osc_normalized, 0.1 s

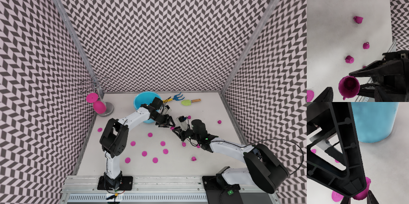R 288 -60 123, 49 73 -48, 72 -65 -24, 21. L 307 -35 146, -13 -74 -66, -30 -61 74, 52. Camera -102 65 887, 64 2 -77, 0 -100 -2

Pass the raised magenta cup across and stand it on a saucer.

[0.000, 0.000, 0.000, 0.000, 0.000, 0.000, 0.67, 0.000, -0.007, -0.004, 0.000, 0.000, 0.000, -0.12]
